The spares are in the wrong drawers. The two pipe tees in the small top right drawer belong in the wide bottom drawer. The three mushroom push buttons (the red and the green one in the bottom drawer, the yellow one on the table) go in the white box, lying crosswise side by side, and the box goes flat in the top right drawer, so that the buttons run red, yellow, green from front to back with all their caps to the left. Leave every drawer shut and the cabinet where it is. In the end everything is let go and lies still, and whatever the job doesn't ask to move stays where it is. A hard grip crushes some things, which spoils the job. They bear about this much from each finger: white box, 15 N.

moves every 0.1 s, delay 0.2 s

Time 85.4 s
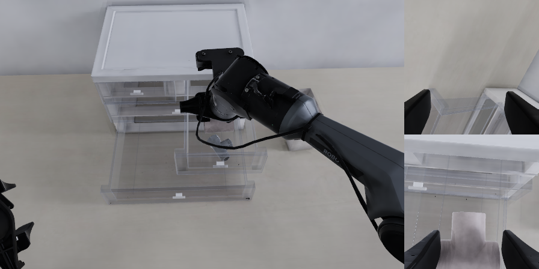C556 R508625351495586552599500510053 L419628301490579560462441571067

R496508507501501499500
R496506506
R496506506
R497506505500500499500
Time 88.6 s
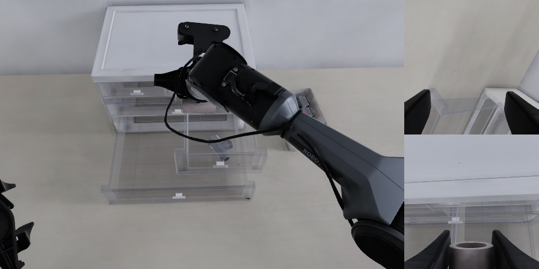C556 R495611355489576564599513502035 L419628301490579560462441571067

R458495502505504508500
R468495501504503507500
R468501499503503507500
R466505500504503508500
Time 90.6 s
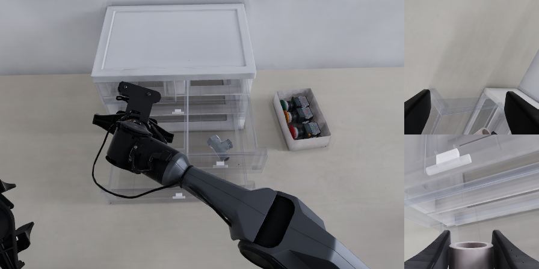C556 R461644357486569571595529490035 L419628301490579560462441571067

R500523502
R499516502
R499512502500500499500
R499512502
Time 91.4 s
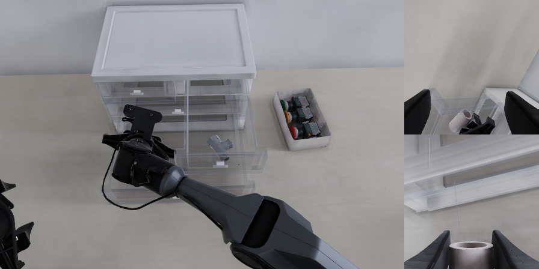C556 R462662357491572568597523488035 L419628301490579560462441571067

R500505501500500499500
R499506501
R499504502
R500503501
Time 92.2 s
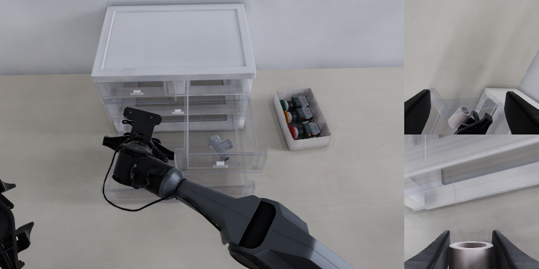C556 R461664357491572569597523488035 L419628301490579560462441571067

R501503500
R501503500
R501503500
R501503500
R501503499
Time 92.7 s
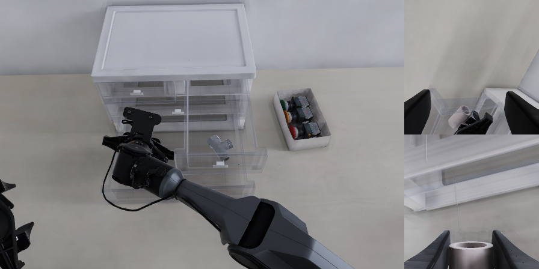C556 R461664357491572569597523489035 L419628301490579560462441571067

R501503499
R501503499
R502503499
R501503499499500499514
R501503499499500499512
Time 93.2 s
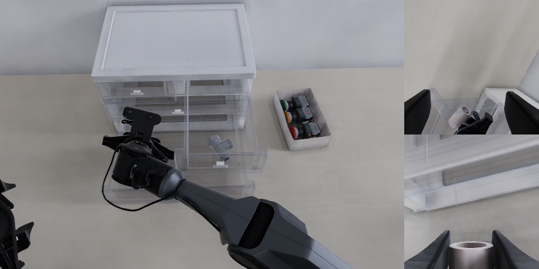C556 R461664357491572569597523489035 L419628301490579560462441571067

R501501499499500500507
R498494500
R498490502
R497490502
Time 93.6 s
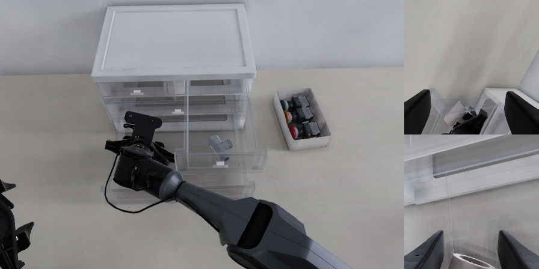C556 R462668357493573568597520488046 L419628301490579560462441571067

R497479502502500503500
R498468502503500504500
R498453502504500506500
R498445501504500507500
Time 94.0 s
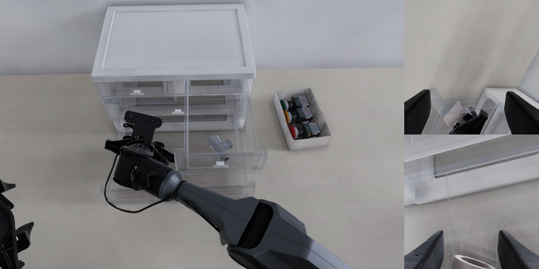C556 R462666357493573568597521488046 L419628301490579560462441571067

R492440493504495506500
R487438485503490504500
R491437477500484500500
R495437473498480498500
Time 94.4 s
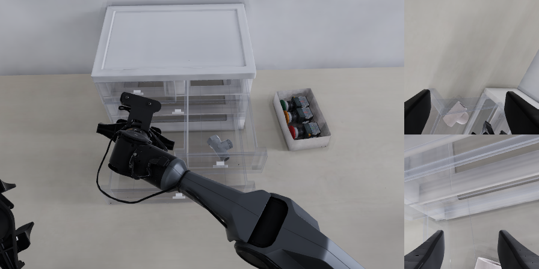C556 R460648357487570570596528490046 L419628301490579560462441571067

R511441473496479494500
R525446476495478491500
R536460482495481490500
R542472489495484490500
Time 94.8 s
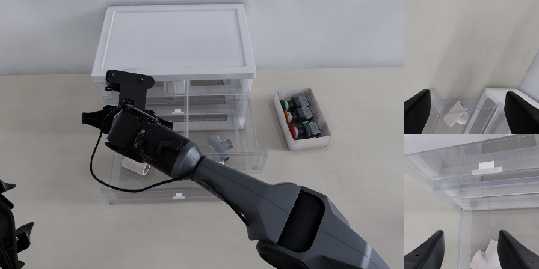C556 R460628348474573564596526509046 L419628301490579560462441571067

R542480492495487491500
R528489494496491493500
R528492493496491494500
R532494491495491494500
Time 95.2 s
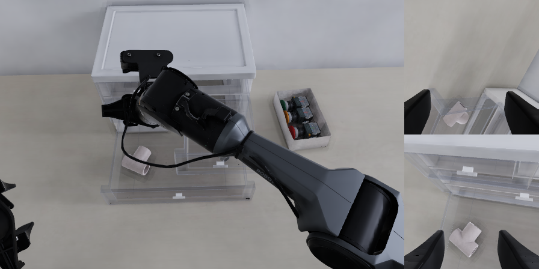C556 R473617344471579554595518524046 L419628301490579560462441571067

R540493489494489493500
R529494493496492495500
R530496492496492496500
R533499489495492495500
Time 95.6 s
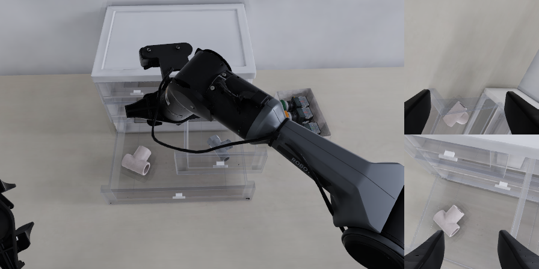C556 R482615342472583547594514532046 L419628301490579560462441571067

R538500488494491495500
R529499492496493496500
R524500492496494497500
R521502492496495498500
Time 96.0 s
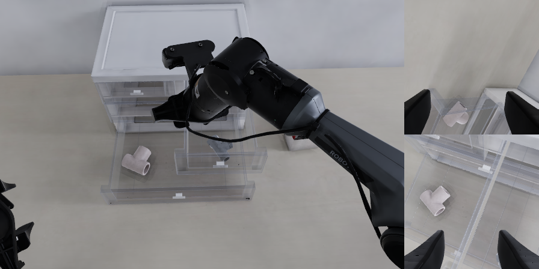C556 R494613339472588539591511540046 L419628301490579560462441571067

R520503492496495498500
R517502493497496499500
R514501494498497499500
R512501496498497499500
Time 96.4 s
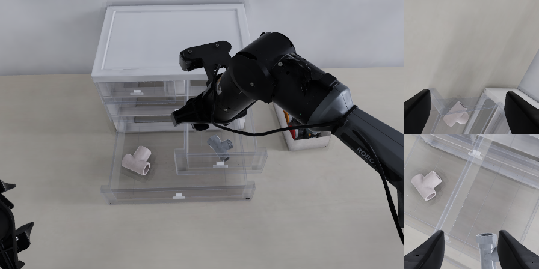C556 R501614336473590534589511544046 L419628301490579560462441571067

R510501497498498499500
R510501497498498500500
R509501496498498500500
R509501496
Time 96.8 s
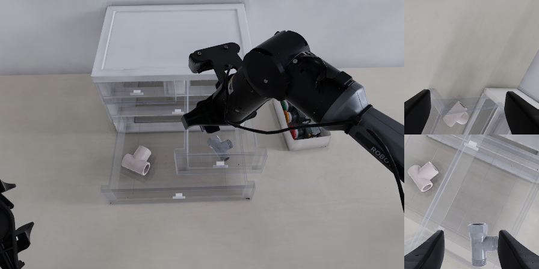C556 R505614335473591531588511546046 L419628301490579560462441571067

R506501498
R504500499
hold
hold
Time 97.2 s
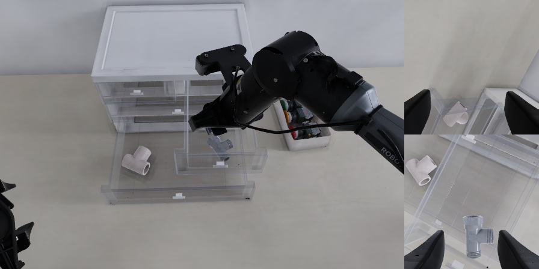C556 R508614334473592529588511547046 L419628301490579560462441571067

hold
hold
hold
hold
hold
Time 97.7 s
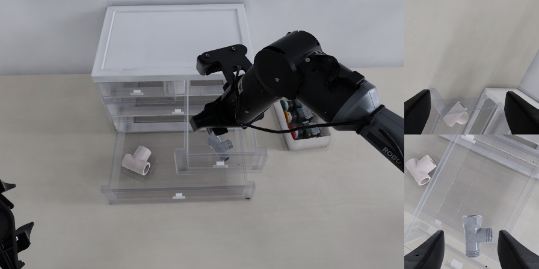C556 R508614334472592529587511547046 L419628301490579560462441571067

hold
R496515503498499497500
R494526505496498496500
R492534506494498495500
R492533506494498495500
R492528506496498496500
R492521505497499497500
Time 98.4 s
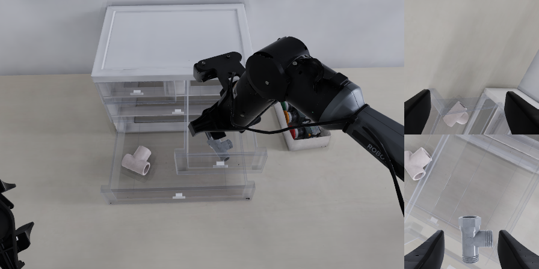C556 R508621335476594525587510548046 L419628301490579560462441571067

R492516505498499498500
R492514504
R492512503498499499500
R492511503
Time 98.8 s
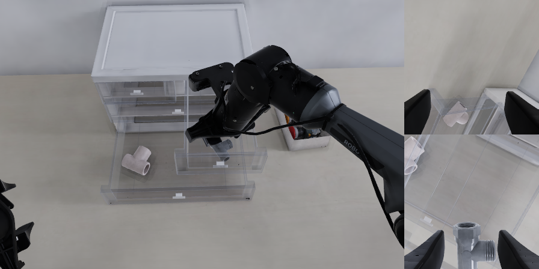C556 R507627336479596521587509548046 L419628301490579560462441571067

R492512504499499499500
R493512503499499498500
R493510503
R494507502
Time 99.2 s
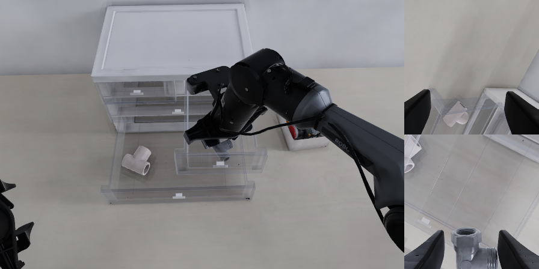C556 R506630336480596519587509548046 L419628301490579560462441571067

R495504502
R495503502500500500495
R495503502500500500495
R495503501500499500490
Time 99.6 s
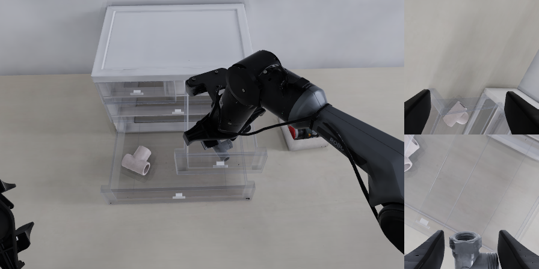C556 R506632336481596518587509548045 L419628301490579560462441571067

R496502501500500500490
R497501500500500500490
R498500501500500500490
R500500501500500500490
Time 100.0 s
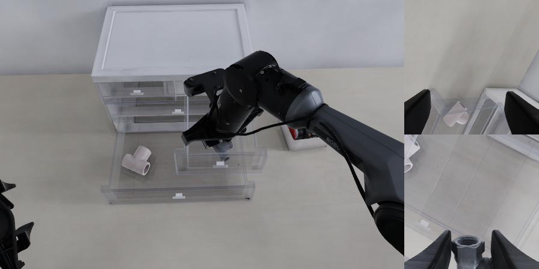C556 R505632337481596518587509548032 L419628301490579560462441571067

R500500500500500500490
R500500499500500500495
R500501499500500500495
R501501500500500500495
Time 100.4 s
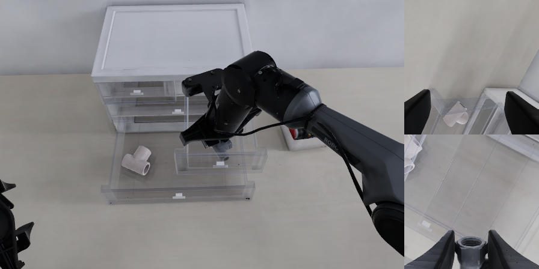C556 R504632337480596518587509549028 L419628301490579560462441571067

R501501500500500500505
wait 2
R500484500503500502500
R500468500506500505500
R492448500511499509500
R483433500515498511500
R471441501515496510500
